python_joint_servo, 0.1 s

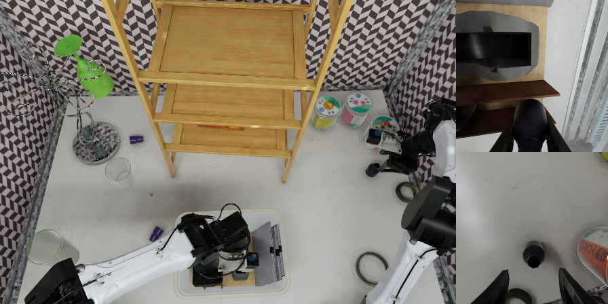R joints -26 134 122 -80 -20 -98, 427 -448 85, 11 32 -94, 95 -32 0, 55. L joints -59 98 70 -63 8 30, 135 42 81, -14 -6 -99, -99 -3 14, 34. Camera 15 -3 941, 47 0 -88, -2 -100 -1
right.servo_j([-0.459, 2.343, 2.136, -1.401, -0.348, -1.716])
right.gripper.move(0.055)
left.servo_j([-1.025, 1.706, 1.221, -1.106, 0.136, 0.518])
left.gripper.move(0.034)

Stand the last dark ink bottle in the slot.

right.gripper.move(0.056)
left.servo_j([-1.027, 1.713, 1.233, -1.115, 0.137, 0.516])
left.gripper.move(0.030)
